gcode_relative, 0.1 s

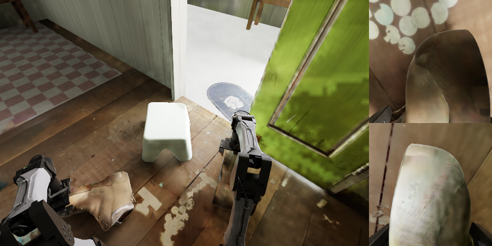R 409 -310 105, -4 -4 -100, -33 -94 5, 91. L 182 403 109, -8 7 -99, 88 47 -3, 92. Camera -47 -63 859, 67 -1 -75, 0 -100 1

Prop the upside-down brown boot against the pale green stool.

T1 G91 G1 X1.2 Y-0.3 Z-4.6 A0.6 B-0.4 C0.2 S92.0
T2 G91 G1 X0.7 Y0.6 Z-4.9 A-0.2 B-0.3 C-0.2 S92.0
